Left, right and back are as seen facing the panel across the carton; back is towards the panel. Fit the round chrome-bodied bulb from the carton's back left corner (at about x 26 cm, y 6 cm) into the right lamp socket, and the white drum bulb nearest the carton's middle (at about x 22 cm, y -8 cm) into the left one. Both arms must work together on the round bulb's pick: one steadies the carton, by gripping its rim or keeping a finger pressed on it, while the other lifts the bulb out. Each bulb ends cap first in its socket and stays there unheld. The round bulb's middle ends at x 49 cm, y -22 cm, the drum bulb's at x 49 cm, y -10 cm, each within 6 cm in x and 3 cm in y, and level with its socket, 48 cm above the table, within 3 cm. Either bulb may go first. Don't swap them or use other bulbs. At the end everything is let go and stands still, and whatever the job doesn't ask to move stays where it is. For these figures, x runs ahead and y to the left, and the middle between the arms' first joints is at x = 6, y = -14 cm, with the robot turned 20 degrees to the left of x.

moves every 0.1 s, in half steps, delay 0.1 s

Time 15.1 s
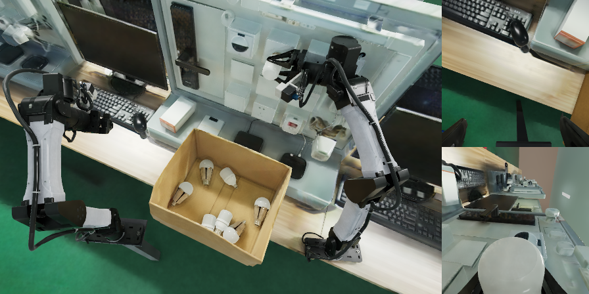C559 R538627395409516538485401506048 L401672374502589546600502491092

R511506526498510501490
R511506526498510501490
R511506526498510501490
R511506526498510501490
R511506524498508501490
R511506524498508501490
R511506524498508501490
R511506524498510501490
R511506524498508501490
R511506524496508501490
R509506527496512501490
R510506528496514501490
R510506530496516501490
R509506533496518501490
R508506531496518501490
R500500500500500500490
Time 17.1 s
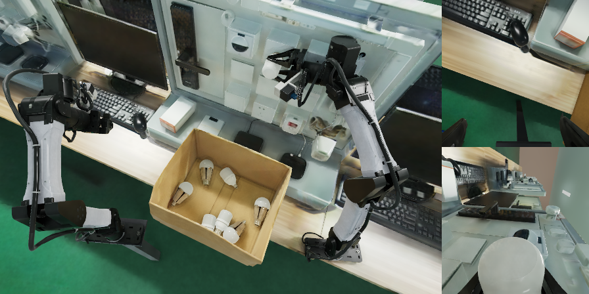C559 R538627397410516541485401506048 L401672374502589546600502491092

R504500491500500500528 L512500505499512504500
R504502491498500501528 L523498508499524511500
R504500491498498501521 L555498518500556525500
R498498484 L579492524501580535500
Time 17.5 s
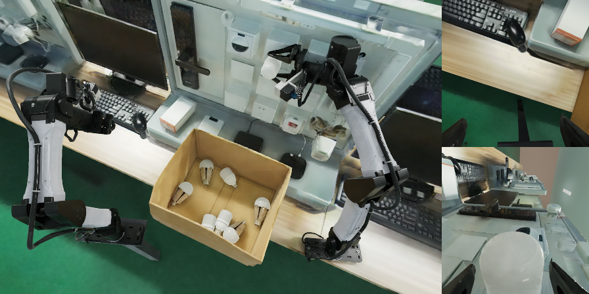C559 R539627397411517542485401506074 L404672374504589545599504484092

R502496475 L598488525504600545500
R508492467 L604488524505610550500
R521494449494496502500 L608488517508616554500
R536492432490498503500 L611490512510618553500
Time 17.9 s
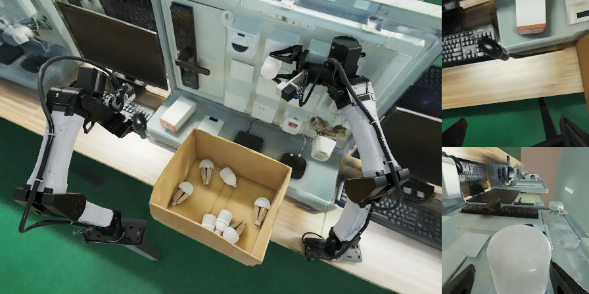C559 R541629398411518543484402508075 L422672378509591541574521437092

R539498415474502505500 L615490502514620552495
R532506404460504507500 L617492496516620552495
R515524401444510507494 L620492482518620551500
R506538405432516508494 L622494476518620551500
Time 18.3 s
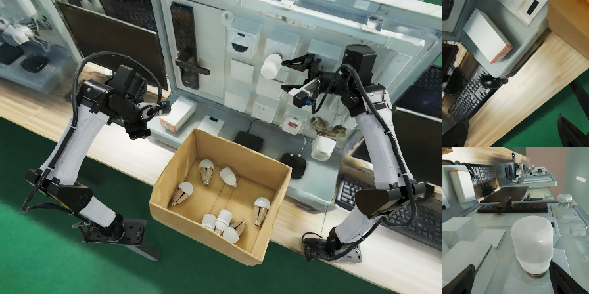C559 R549632389414525545485404525074 L444672377513591539515537408088

R501552411423524506493 L623496465520620551500
R499558413418528503495 L623498459522620550500
R495560412417534500494 L620498445524620550500
R498560414420538497500 L618498437525620547500
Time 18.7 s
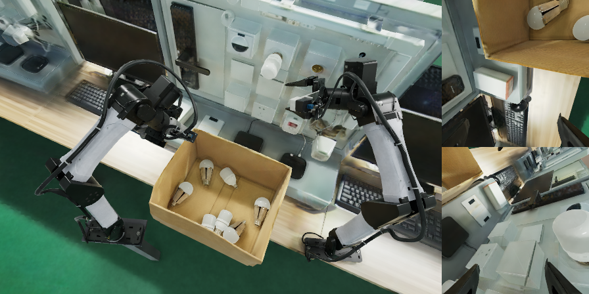C559 R552642377421545542491425565064 L467672369515591537448540424088

R499556413426544493494 L608508432526614545495
R503556410427548491495 L600518432526608543495
R504558408432552485493 L577544448519586538500
R507564409433556481500 L561570465513568534500
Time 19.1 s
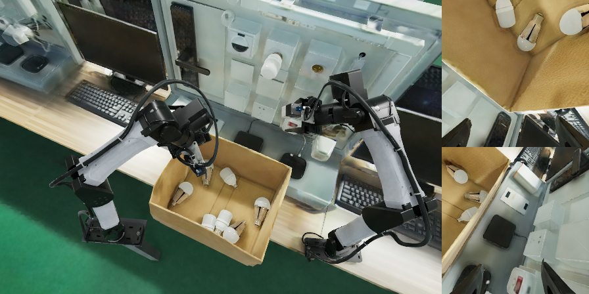C559 R553655365435568533505460592056 L485675355518591537408530473083

R508572413437558473494 L530612488504540530500
R509580417442560470500 L510640499497522528500
R506582428450556468495 L493652506492510525500
R505584434456552466500 L488648507491502521500
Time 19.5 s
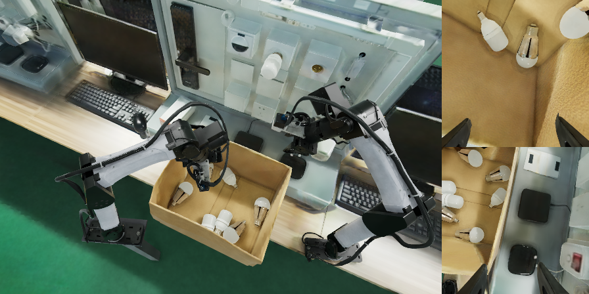C559 R555667352456587522527490596049 L492695353513593535402516494083

R499568457469536475500 L488644509491500519500
R492558477479520483500 L487646512491496519500
R490540486487508489500 L488620509490498517500
R490526484490500494500 L487590506492498515500
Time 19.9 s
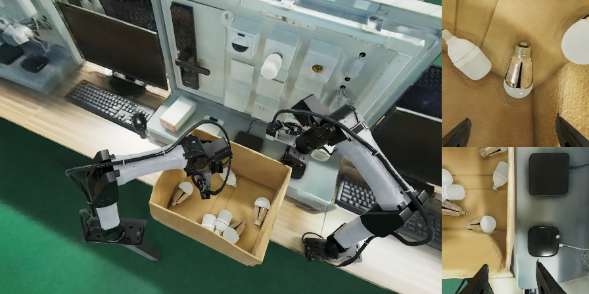C559 R556677347472595515544499590047 L491718354505595531400507494083

R489514482494498500500 L493546506496498507500
R488512480496496499500 L495524503
R488512480496496499500 L497514503
R488510480496494501500 L496512501
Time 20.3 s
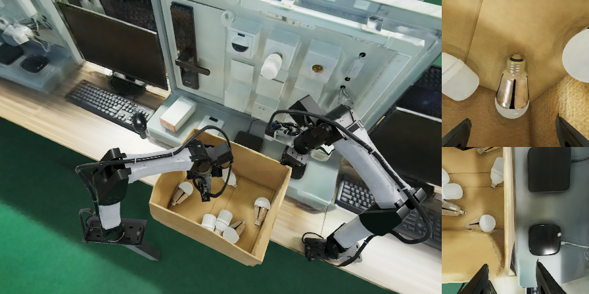C559 R556678347474596514546499589047 L490725354501595530400503493083

R491504484496496501500 L497512503
R495500489 L497512503
R495496491 L497512503
R496496493 L496508501
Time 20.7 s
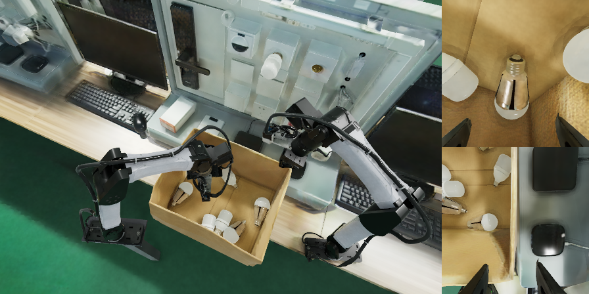C559 R555680346475596512544500590047 L490726355501596530400503493083

R498496494 L499504498
R498496494
R499496496
R499496496
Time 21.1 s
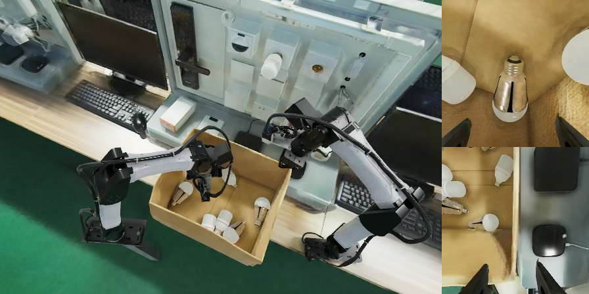C559 R554680345474596512544501590047 L490726355500596529400502492083

R501496498
hold
hold
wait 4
R494516510502500501487 L507524502500504500483
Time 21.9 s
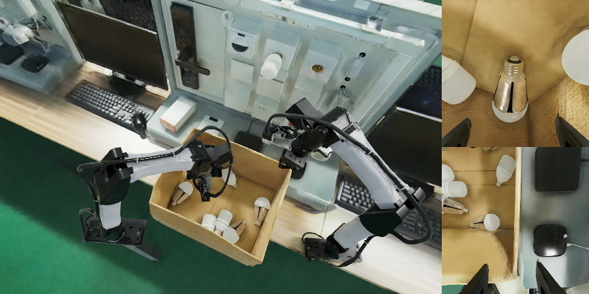C559 R554679345474596511544501590047 L490726355500596529400502492083

R489534520502498501487 L513550503500506500483
R486550518502498499494 L507562504499506504491
R487558514 L498562507498504507500
R491550506 L499548511
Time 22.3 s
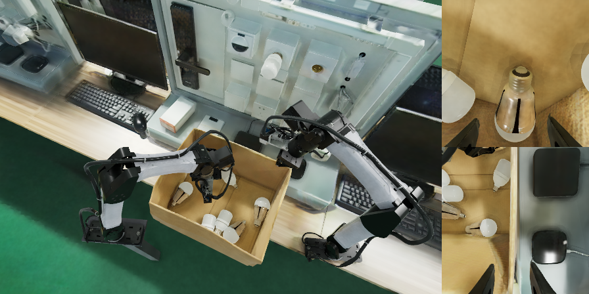C559 R552684347473595513544500590034 L492734356501596530400503494066

R493542504 L497540513
R492530502 L495532514
R494524502 L493528512
R496516501 L494520508
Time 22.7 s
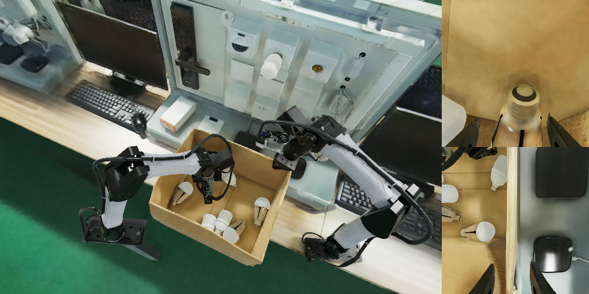C559 R551691348473596512543501590034 L492741358500596530400502494066

R499510502 L495514505
R499506502 L497506505
R499506502 L497502505
R499506502 L497500503
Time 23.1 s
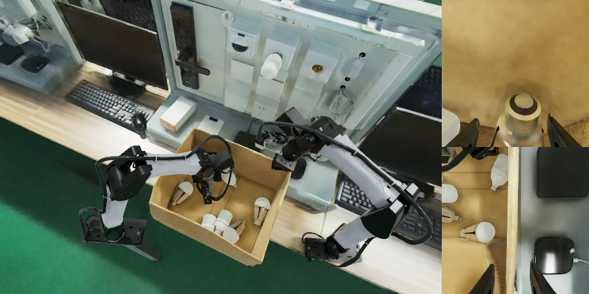C559 R551692348473596512543501590034 L492743358500596529400501495066

R499506502 L497500503
L497500503
hold
hold
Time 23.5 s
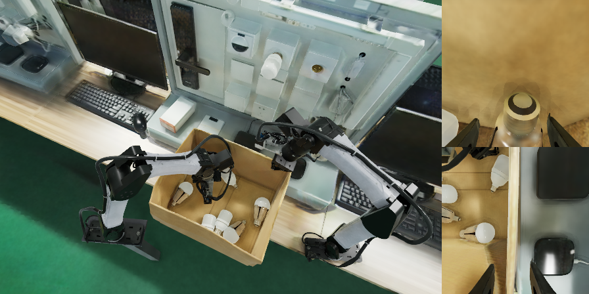C559 R550692348473596512543501590034 L491743358500596529400501495066

hold
hold
R502500501499502498466 L500498500499500498460
R502500501500502500466 L500500500499500498460
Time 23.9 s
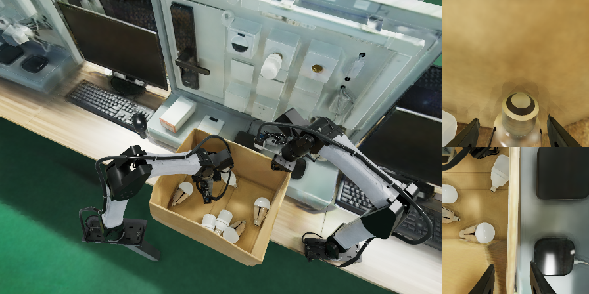C559 R551692348473596513543500590023 L491744358499596529400501495058

R500500500498500501490 L500498500499500498474
R497500495496500501495 L500498500500500500474
R497500495498500501495 L499498498500500500474
R497500497498500501495
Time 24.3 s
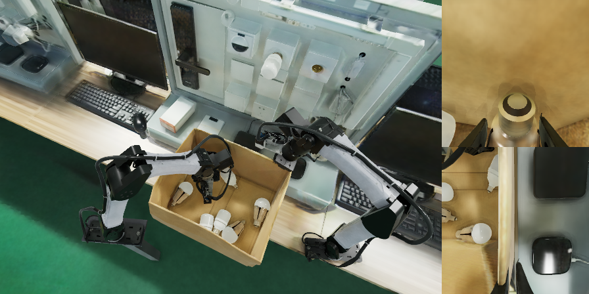C559 R551692349474596514544499590006 L491744359500596530400501495050

R497500497 L501486496
R497500497 L500474492
R497500497 L502436483
R497500497 L504398476
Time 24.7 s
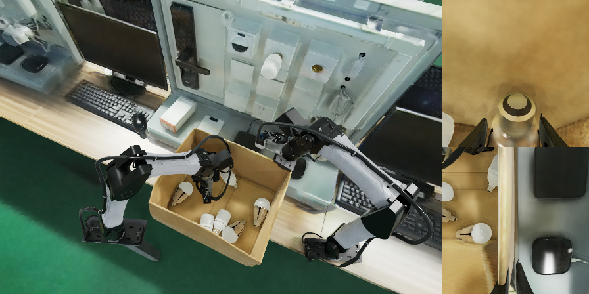C559 R551692349474596513544499590006 L490744358497596528400499495050

L521354480505500488490
L539322483509500479490
L537312484509498479490
L531314483509498481490
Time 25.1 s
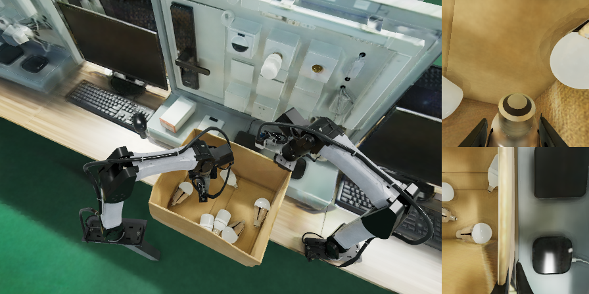C559 R551692349474596513544499590006 L487726354493596526400494496050

L529318484511498478490
L524320483512500476490
L523328486513496465490
L523340486516492458490
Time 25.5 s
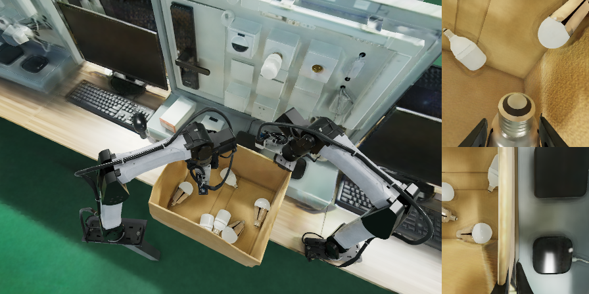C559 R551692349474596513544500590006 L490699352499596529400500496050

L522364488509472448490
L524376489504456437490
R498500501498498501536 L528400495488430425490
R498498501498498501536 L531416500476412417490
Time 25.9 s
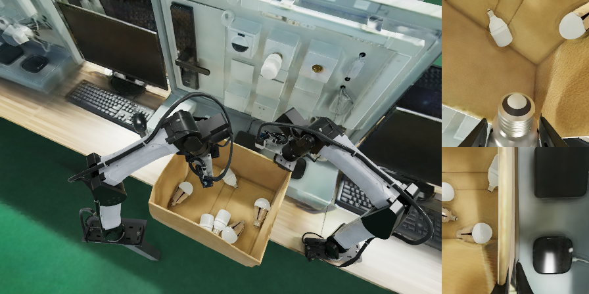C559 R551692348474596513544500590012 L494681352516593534404523484050

R503484503501500502523 L535428505460398411490
R513472509 L531436506449392410490
R517444508511504501500 L530442502439392411490
R516420506519504501500 L529446499431396413490
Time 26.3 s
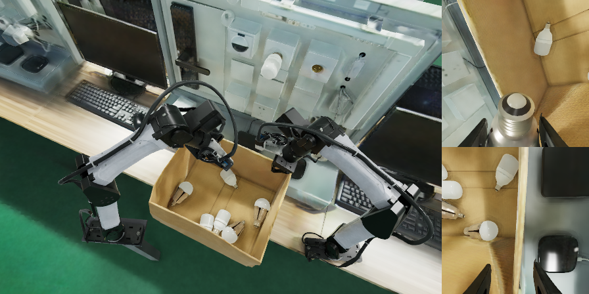C559 R551690346473596510543503590041 L501673356539586534440551439050

R506408509536510509507 L531446498423398413490
R497404511551516513507 L531444498416402413490
R489406511568526523512 L531442498408408413490
R485408512579536531509 L531440498402412414490
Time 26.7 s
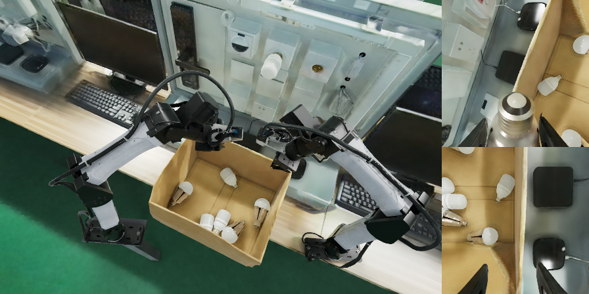C559 R546677345464590525544492589050 L507668360558575531501538407050

R492428510572548539513 L531440498397418416490
R498444517564554545509 L532438496392424415490
R502454524551558552512 L532438496385432417490
R507456525542558557508 L529436494381438418490
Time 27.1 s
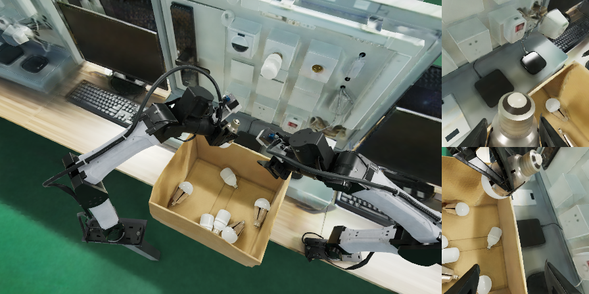C559 R536662343445557561560476576067 L514663365575560528546484413050

R509456525532556564510 L529436494375446420490
R511458524526554567507 L529436494372454423490
R512464522518550568509 L528436495371464427490
R514470521511546565506 L528436495372472431490
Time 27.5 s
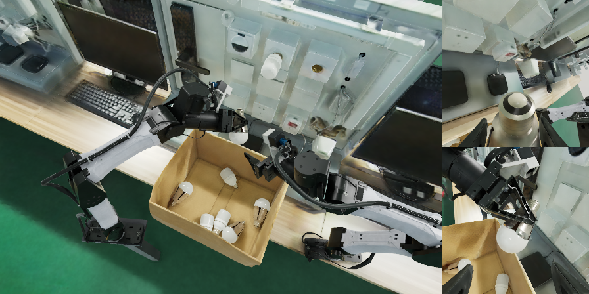C559 R528652343441519579579494561081 L521657368589540524546425454050

R520484520503540551505 L521450492392482446490
R522500521499534533500 L516466490413490461490
R523518523497526513500 L510482489442496478490
R522522521497520503500 L506488490466500488490
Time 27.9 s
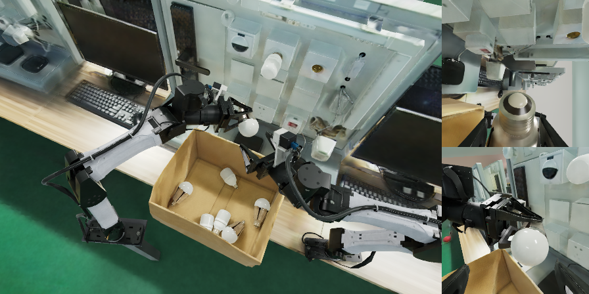C559 R527645343448498585584518551087 L524651369595524519525403500050

R522520519498518499500 L503492495482500494490
R521518517499516498500 L503492497491500496490
R519518516499514496500 L503490497495500495490
R519518516499514496500 L503492497
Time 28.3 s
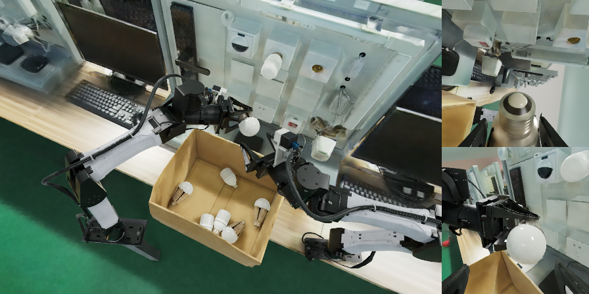C559 R527646344450498587585520549087 L525651368596524517522403510050

R516514512499512496500 L501492498
R511510510501508496500 L501496498
R506506507
R503502503
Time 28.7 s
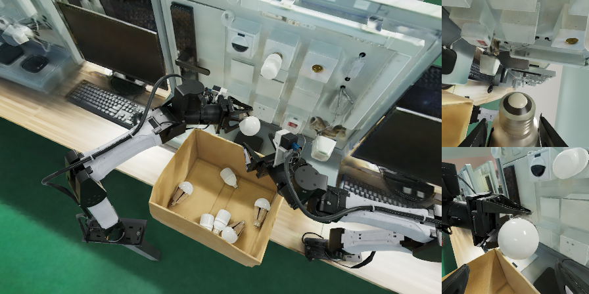C559 R529648345454499589587520545087 L525650368596523517521403512050

hold
hold
R493496519499500498500
R487492537
R476488550498496501495
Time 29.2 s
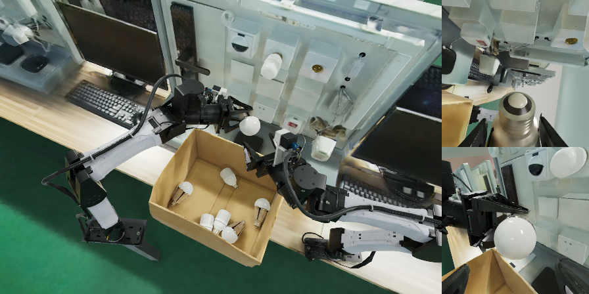C559 R529649347456500590589518543087 L525650368596522517521403512050

R470470551499492504495
R468462542500490508500
R466464534500490508500
R471468522500490508500
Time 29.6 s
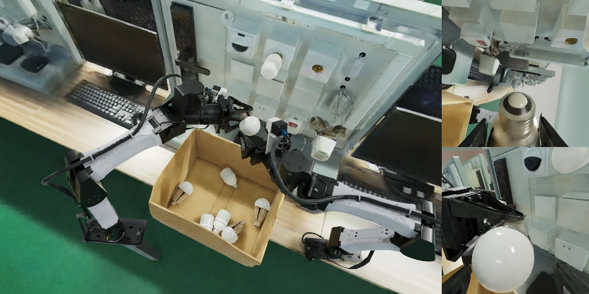C559 R526651357459503591590516540082 L525650368596522517521403512050

R477468516502490508500
R485466506503490510500
R488464501503492510500
R489462499503492512500
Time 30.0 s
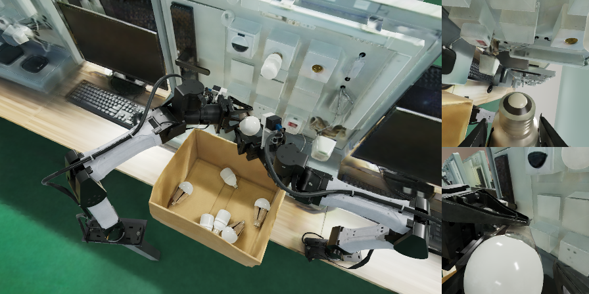C559 R524652360457504590590515542082 L525650368596522517521403512050

R491462498503494512500
R493464498503494510500
R493466498503494510500
R495472497502496508500
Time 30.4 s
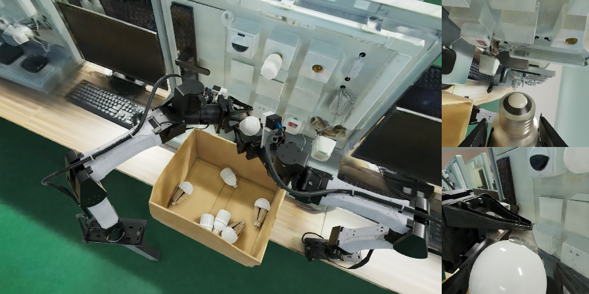C559 R523650360456503590589517543082 L525650368596522517521403512050

R498486499
R498492499
hold
hold
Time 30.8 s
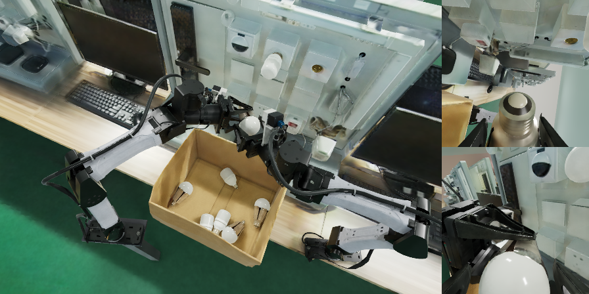C559 R523647360455501589588519544082 L525650368596522517521403512050

hold
hold
hold
R500502500500500500460
R500502500500500500460
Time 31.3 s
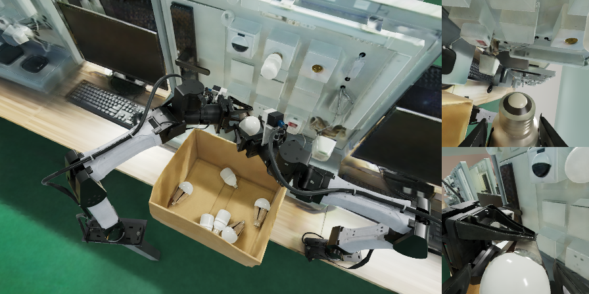C559 R523647360455501589588519544072 L525650368596522517521403512050

R498500499500498500474
R497500497500498500475
R497500497500498500475
R497500497500498500475
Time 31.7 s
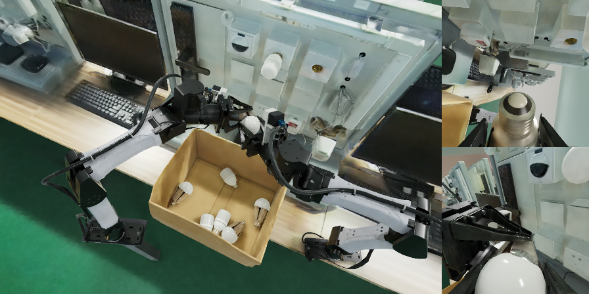C559 R524647360456501590588519543060 L525650368596522517520403512050

L500500500500500500529
L498498501500500500529
L487496497500500500521
L476494496
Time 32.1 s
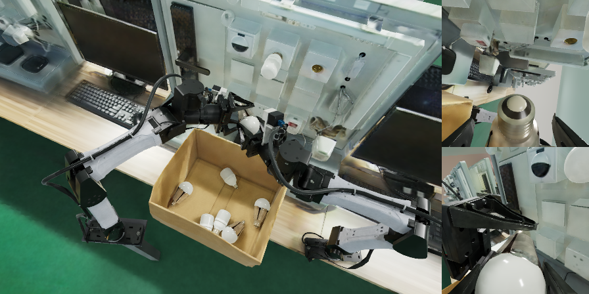C559 R523647360455501589588519544060 L525650368596522517520403511077

L443488486
L407480479
R519492503499510498490 L375466467
R536482505501520496490 L364458458
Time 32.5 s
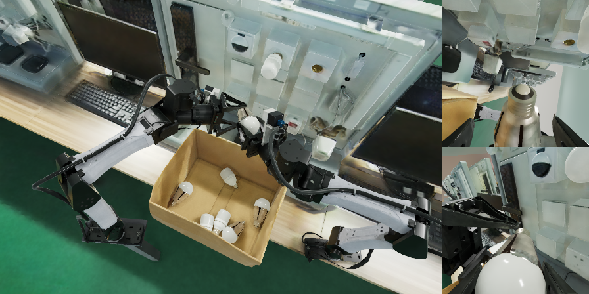C559 R523647360454502589588519545060 L516649367596523517521403512077

R581452507502542491490 L367462451
R621422511505562488490 L374472449
R654398512508578485490 L406486457499506502500
R675386513512588482490 L433494466499506502500
